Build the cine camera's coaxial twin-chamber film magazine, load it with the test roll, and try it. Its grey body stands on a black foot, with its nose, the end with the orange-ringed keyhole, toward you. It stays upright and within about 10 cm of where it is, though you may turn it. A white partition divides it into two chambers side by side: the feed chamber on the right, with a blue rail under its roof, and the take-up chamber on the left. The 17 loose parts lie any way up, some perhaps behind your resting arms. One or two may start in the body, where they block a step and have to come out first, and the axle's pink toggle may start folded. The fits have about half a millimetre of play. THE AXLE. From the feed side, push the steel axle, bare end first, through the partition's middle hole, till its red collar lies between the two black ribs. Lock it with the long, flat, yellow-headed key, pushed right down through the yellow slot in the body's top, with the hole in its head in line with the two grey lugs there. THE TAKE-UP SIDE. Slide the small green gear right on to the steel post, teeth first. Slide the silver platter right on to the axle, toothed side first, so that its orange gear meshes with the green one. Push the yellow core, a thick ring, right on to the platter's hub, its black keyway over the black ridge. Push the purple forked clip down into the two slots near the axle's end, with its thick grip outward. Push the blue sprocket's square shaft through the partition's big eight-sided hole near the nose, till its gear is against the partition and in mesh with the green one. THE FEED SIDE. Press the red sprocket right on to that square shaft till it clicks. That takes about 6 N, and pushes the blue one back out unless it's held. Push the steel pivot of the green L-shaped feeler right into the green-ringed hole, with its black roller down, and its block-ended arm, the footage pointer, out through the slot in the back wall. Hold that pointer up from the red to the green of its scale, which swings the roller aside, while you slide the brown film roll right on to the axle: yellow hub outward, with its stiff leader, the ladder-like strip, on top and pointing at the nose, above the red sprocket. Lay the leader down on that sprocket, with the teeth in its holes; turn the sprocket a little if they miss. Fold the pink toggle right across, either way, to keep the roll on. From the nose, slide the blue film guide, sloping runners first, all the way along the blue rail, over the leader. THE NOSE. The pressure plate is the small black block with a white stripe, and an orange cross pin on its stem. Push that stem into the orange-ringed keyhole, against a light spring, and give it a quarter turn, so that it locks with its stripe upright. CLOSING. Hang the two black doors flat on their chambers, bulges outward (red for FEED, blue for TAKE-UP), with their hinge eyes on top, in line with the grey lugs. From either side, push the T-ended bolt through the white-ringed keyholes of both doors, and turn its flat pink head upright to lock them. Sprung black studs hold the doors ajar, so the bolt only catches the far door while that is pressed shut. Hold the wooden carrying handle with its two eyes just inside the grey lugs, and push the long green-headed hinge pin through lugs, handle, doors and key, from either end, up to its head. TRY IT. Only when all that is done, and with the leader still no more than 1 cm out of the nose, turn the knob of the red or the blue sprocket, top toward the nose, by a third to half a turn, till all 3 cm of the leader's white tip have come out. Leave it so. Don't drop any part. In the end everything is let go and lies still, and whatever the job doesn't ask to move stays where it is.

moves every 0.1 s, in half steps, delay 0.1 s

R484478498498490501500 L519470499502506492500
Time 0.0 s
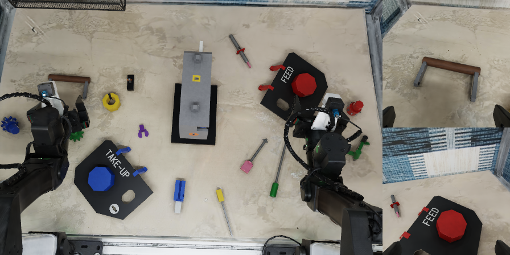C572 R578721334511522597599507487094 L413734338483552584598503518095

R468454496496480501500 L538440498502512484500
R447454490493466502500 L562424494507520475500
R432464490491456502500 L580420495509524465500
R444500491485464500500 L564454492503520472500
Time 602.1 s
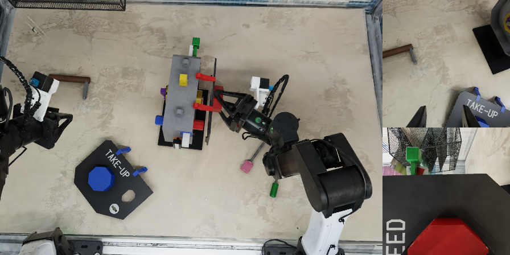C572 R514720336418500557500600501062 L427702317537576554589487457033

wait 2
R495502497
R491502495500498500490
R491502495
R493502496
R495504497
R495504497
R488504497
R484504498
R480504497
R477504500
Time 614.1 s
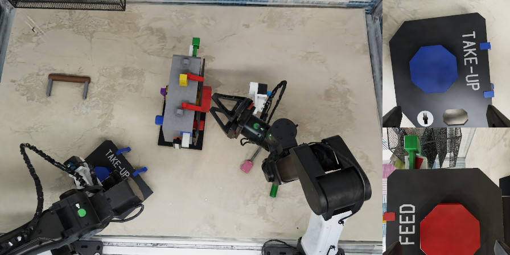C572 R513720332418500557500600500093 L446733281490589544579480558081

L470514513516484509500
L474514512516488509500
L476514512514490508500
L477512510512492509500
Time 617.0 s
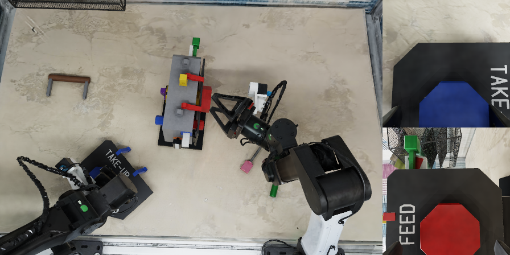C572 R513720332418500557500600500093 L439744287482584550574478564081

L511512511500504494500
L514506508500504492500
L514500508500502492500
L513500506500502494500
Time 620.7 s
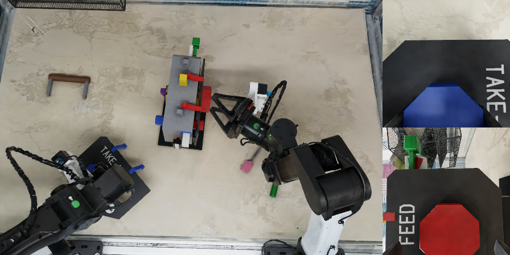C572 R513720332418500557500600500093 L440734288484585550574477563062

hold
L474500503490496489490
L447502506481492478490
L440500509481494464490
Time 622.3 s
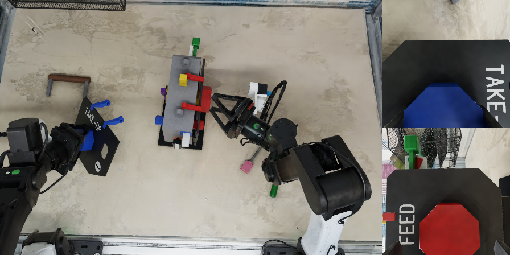C572 R513720332418500557500600500093 L433727315541571557537429560062

L551422588546532444490
L547422581546534446490
L542422575546536446490
L536426566547540448490
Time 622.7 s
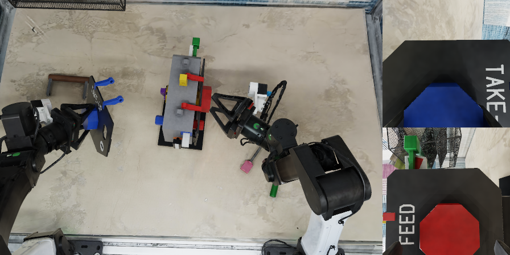C572 R513720332418500557500600500093 L437723327560552561523416548062

L534428557548544451490
L536436543549548457490
L539442533550552462490
L560456524550554468490
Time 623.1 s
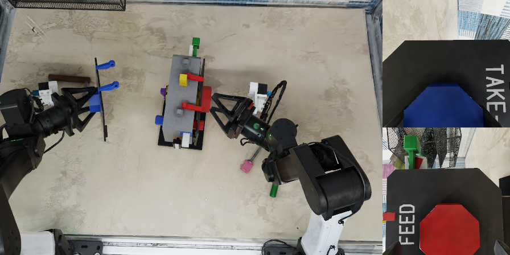C572 R513720332418500557500600500093 L440720337576530558511407534062

L578470519553554473490
L567470504544544481490
L578470494543540487490
L581464493542532491490
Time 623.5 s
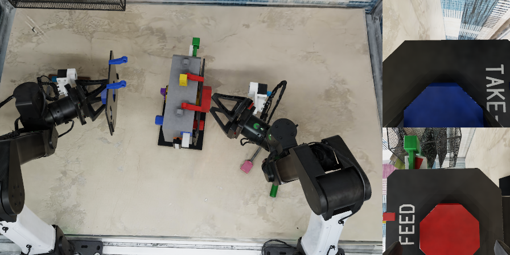C572 R513720332418500557500600500093 L449722341587514548504402520062

L584476496539528492490
L569486490529522493490
L553486487524516494490
L542482489522510496490
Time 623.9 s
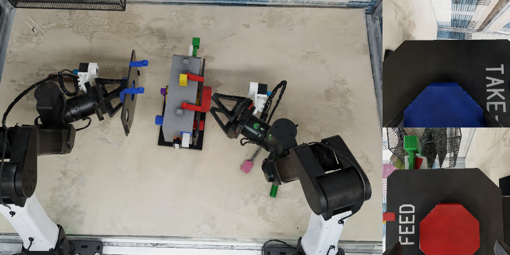C572 R513720332418500557500600500093 L460721342591507540503401510062

L540484490518508496490
L532490488513508497490
L526494486511508497490
L522496487511508497490
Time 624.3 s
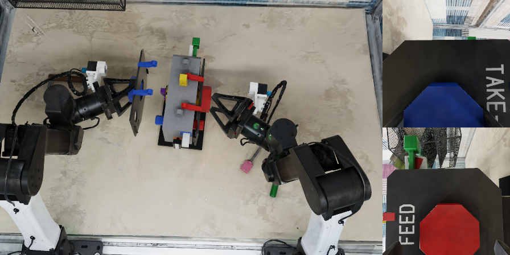C572 R513720332418500557500600500093 L465719341592503539502400505062

L522498487511508499490
L524498486511508499490
L524496486511508499490
L523498485511508499490
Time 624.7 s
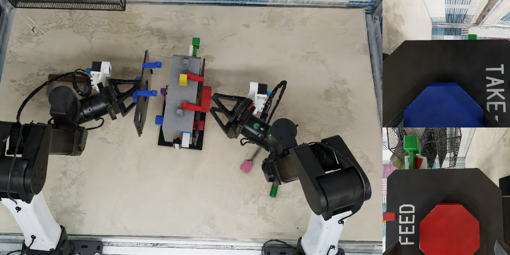C572 R513720332418500557500600500093 L468720341592503539501400504062

L520498487511508499490
L516498488511508499490
L509498488509508498490
L507496489509508498490
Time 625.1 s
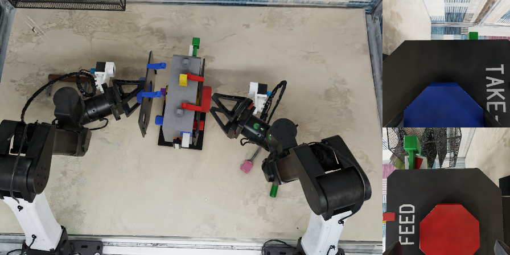C572 R513720332418500557500600500093 L470720341592502539501400504062

L506496487509508498490
L506496487509508498490
L506498487508508500490
L505498489508506500490
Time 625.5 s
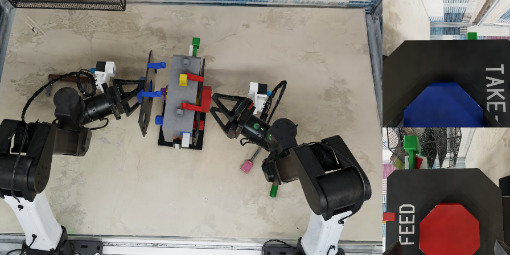C572 R513720332418500557500600500093 L470720341592501539500400503062

L505498489506506500490
L505500489504506499490
L503502490
L502502494
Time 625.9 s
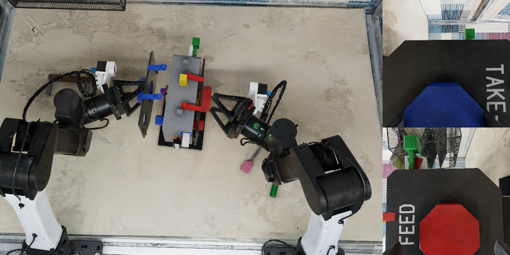C572 R513720332418500557500600500093 L471719340593500536500400499062

hold
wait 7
L504502499
L511502499
L516502500
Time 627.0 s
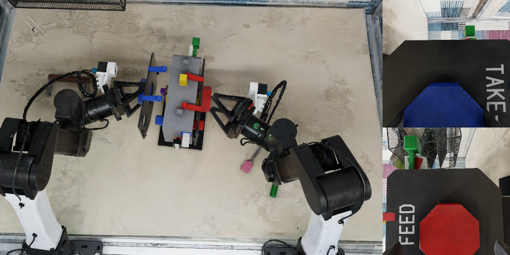C572 R513720332418500557500600500093 L472719339594500535500400499062

L518502501
L511502505
L508502508
L510502509496494501490
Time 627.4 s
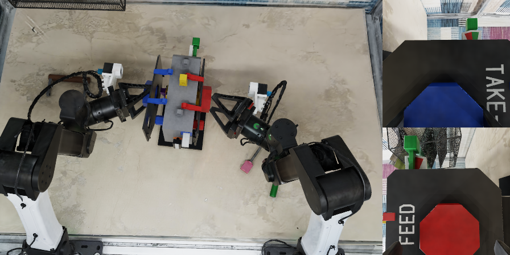C572 R513720332418500557500600500093 L475719338594500534500400499062

L508502508496494501490
L506500508
L499498510
L497496510
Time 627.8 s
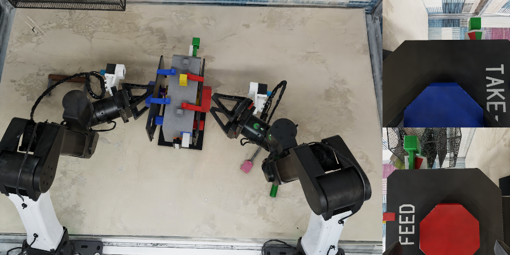C572 R513720332418500557500600500093 L476720338594501534500400501062

L497496510
L498494508
L498494508
L498492506
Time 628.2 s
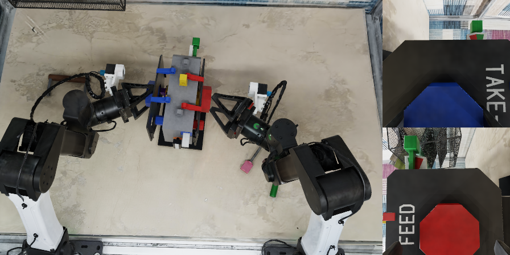C572 R513720332418500557500600500093 L476720339593501536501400502062

L499492504
L499490502
L499490502
L499490502
L499490502
L499490502
L499492502
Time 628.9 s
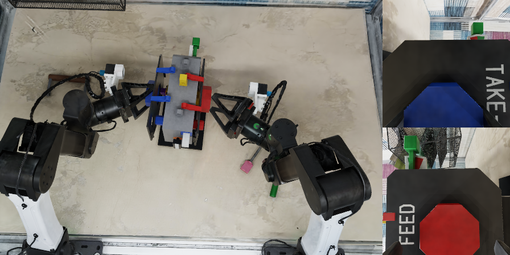C572 R513720332418500557500600500093 L476720339593501536501400502062

L499494502
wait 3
L497496503502500499490
L494494507
L495494505
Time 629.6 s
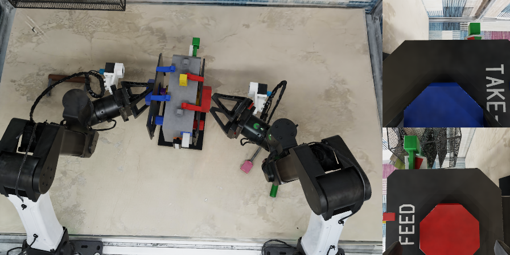C572 R513720332418500557500600500093 L476719340593501536500400501062

L495498503
L496500501
L496500501
L494500500
L496500501
L496500499
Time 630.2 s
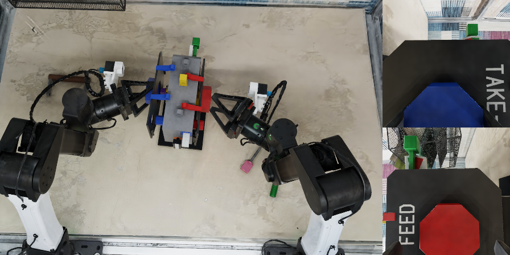C572 R513720332418500557500600500093 L475719340593500536500400501062

hold
hold
hold
hold
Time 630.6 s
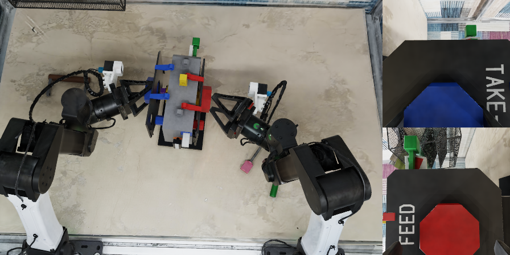C572 R513720332418500557500600500093 L475718340593500536500400500062

L500504500
L500506500
L503508497
L506510493500502500490
L505510495
L505512495
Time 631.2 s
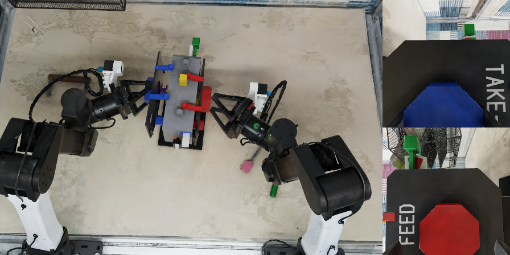C572 R513720332418500557500600500093 L475718340593499536499400498062

L505514495
L505516495
L505516495
L503516497
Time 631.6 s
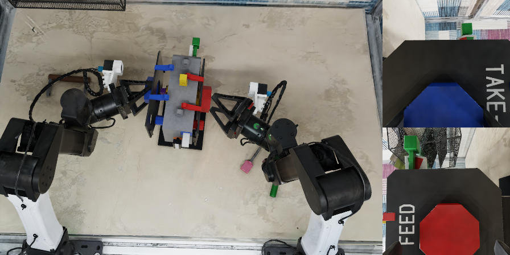C572 R513720332418500557500600500093 L475717340593499536499400498062

L503514497
L501510498
L501504498
L501504498
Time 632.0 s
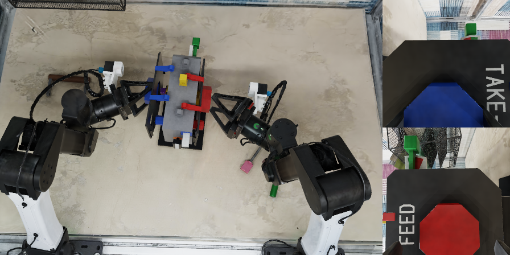C572 R513720332418500557500600500093 L476719340593499536500400500062

L501504498
L501502498
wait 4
L502502499
L504502499
L504502499
hold
L504502501
L508502500
L513502499
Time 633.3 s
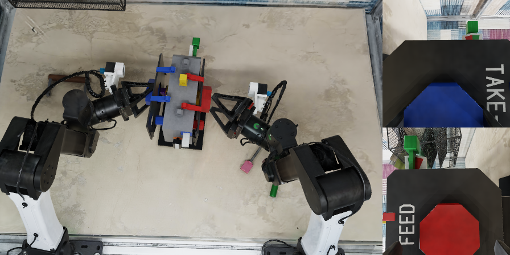C572 R513720332418500557500600500093 L476719339594499535500400500062

L514502502
L509502505
L502502507
L502502507
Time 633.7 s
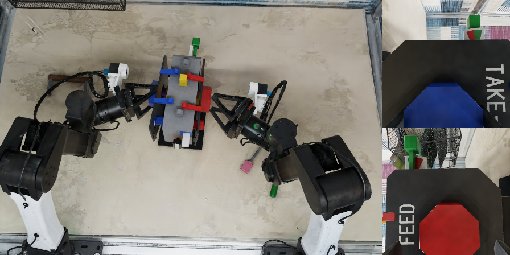C572 R513720332418500557500600500093 L478719338594499533499400500062

L502502507
L502502507
L502502507
L502502507
L502502507
L503502505
hold
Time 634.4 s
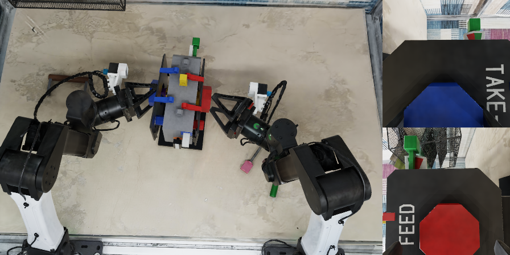C572 R513720332418500557500600500093 L479720339594500535500400500062

L495498503
L491498504
L493498502
L496498501
L502498501500500500490
L508498502
L510498501
L510496501
L506498502
L506498502
L508498502
L510498501
L514498502
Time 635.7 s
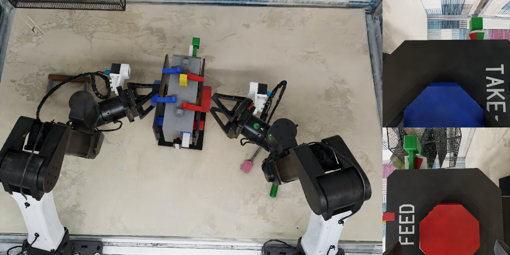C572 R513720332418500557500600500093 L480720339593500536500400501062

L515498500
L515498498
L511498499
L506498500
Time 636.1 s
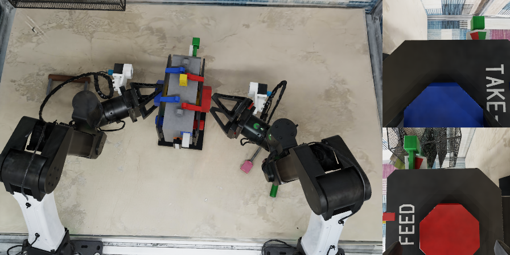C572 R513720332418500557500600500093 L482720339593500536500400501062

L504498499
hold
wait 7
L501500498500500500509
hold
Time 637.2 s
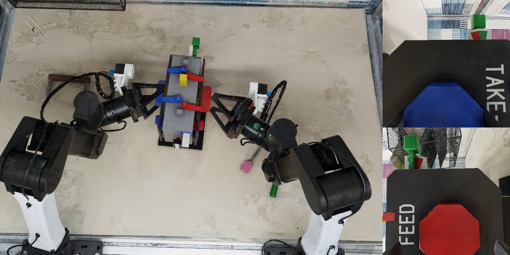C572 R513720332418500557500600500093 L482720339593500536500400501062

L502502499
L502504499
hold
hold
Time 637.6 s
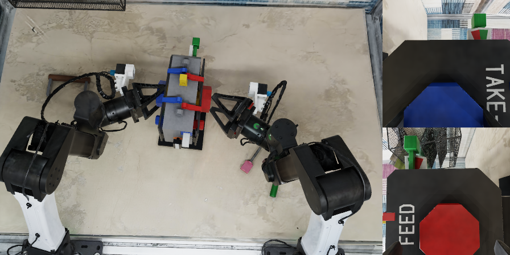C572 R513720332418500557500600500093 L483720338594500535500400501062

hold
hold
hold
hold
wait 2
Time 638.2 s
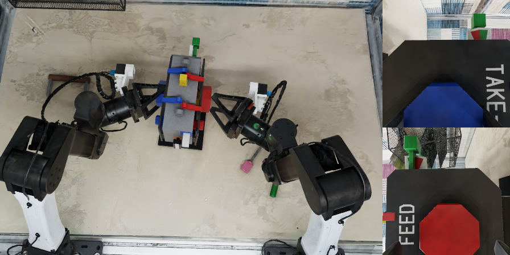C572 R513720332418500557500600500093 L483720339593500536500400500062

hold
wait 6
L499502498500498500514
hold
hold
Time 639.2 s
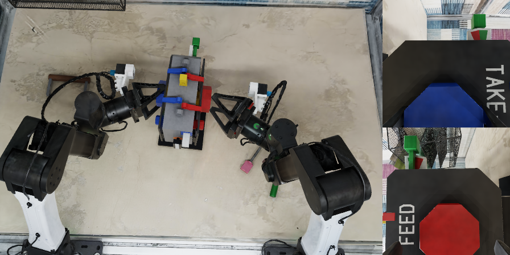C572 R513720332418500557500600500093 L483720339593500536500400500075

L499502498500500500491
L499504496500500500491
L499502498500500500495
hold
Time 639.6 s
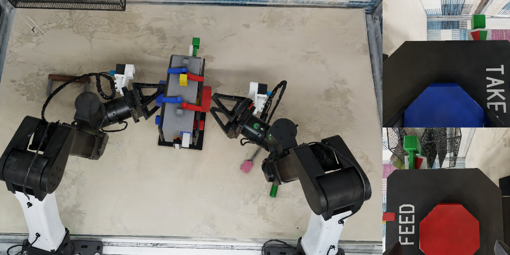C572 R513720332418500557500600500093 L483720338593500536500400500067

hold
hold
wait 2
L500500500500500500524
L500500500500500500524
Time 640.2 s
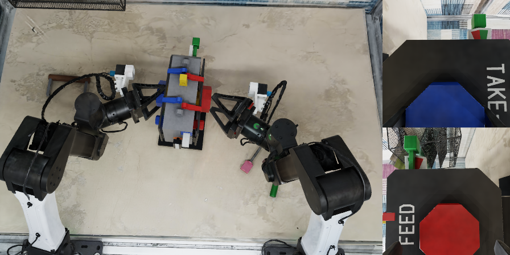C572 R513720332418500557500600500093 L483720338593500536500400500077

L500500500500502500513
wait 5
L488500497
L478498496500500500500
L479498494
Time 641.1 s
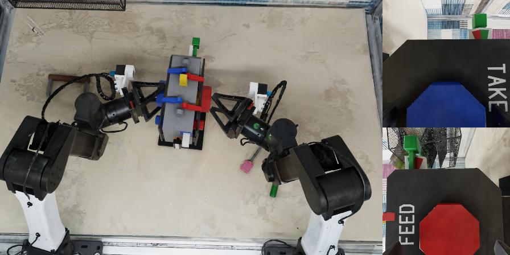C572 R513720332418500557500600500093 L482720338593500536500400500090

L475498491
L478496488
L479492486
L478488488
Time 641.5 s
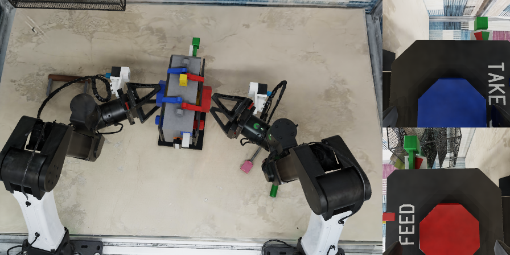C572 R513720332418500557500600500093 L479722338593501537500400502090

L478486488
L478484488
L481482487
L486480490506502500500
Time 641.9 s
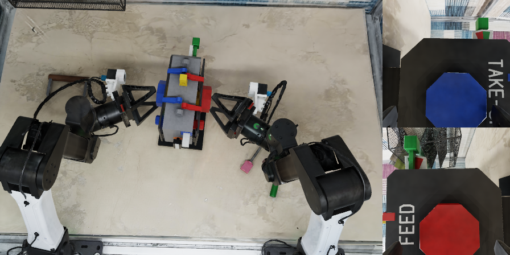C572 R513720332418500557500600500093 L476723337593501537500400503090

L492478492506502500500
L495476495506500500500
L495476495506500500500
L497476495506500500500
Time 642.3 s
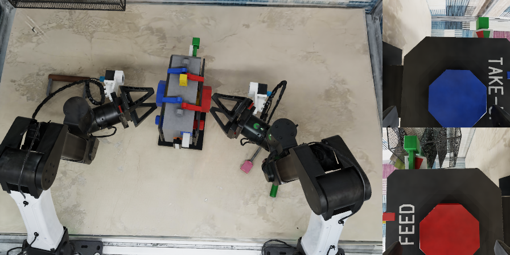C572 R513720332418500557500600500093 L475723336593501537500400503090

L497476497506500500500
L497480497
L496492499
hold
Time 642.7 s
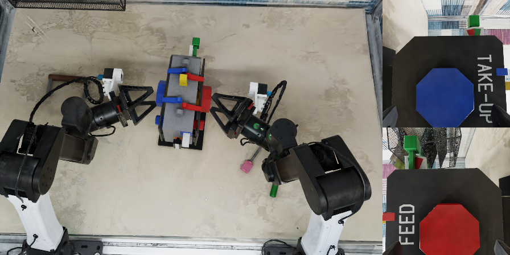C572 R513720332418500557500600500093 L475720336593500537500400499090

L500504500
L500506500
L501504498
hold
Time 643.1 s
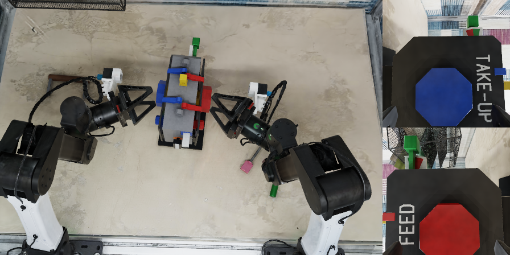C572 R513720332418500557500600500093 L475720336593500537500400500090

hold
hold
hold
hold
R503494503500500500460
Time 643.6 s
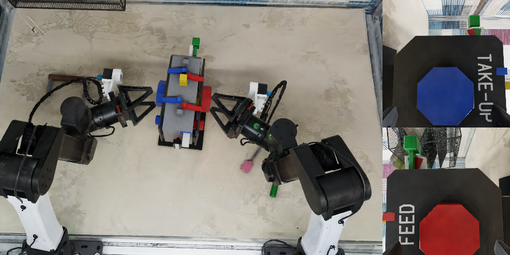C572 R513720332418500557500600500093 L475720335593500537500400500090

R507488506500500500460
R510482509500500500460
R510476511500500500460
R504472507502498501460
